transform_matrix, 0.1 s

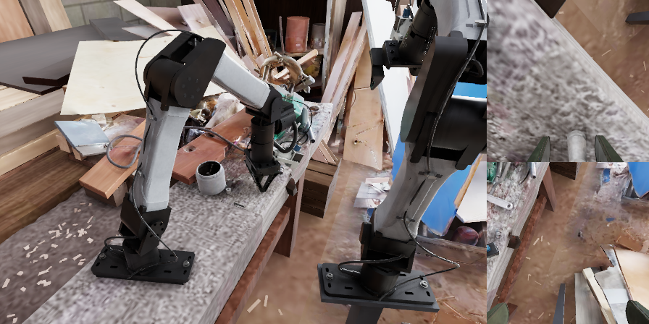R 270 -269 316, 48 0 -88, 1 -100 1, 92. L 279 8 23, 1 -1 -100, -91 -42 0, 37. Camera -402 -12 545, 83 8 -55, 10 -99 0
right matrix: 0.879 0.015 0.476 0.270 0.018 -1.000 -0.002 -0.269 0.476 0.010 -0.879 0.316; gripper: 0.092
left matrix: 0.421 -0.907 0.006 0.279 -0.907 -0.421 -0.008 0.008 0.010 -0.002 -1.000 0.023; gripper: 0.037

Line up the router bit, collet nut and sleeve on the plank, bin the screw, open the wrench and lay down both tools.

right matrix: 0.879 0.015 0.477 0.270 0.018 -1.000 -0.002 -0.269 0.476 0.010 -0.879 0.316
left matrix: 0.423 -0.906 -0.008 0.273 -0.906 -0.423 0.012 0.014 -0.014 0.002 -1.000 0.017; gripper: 0.036
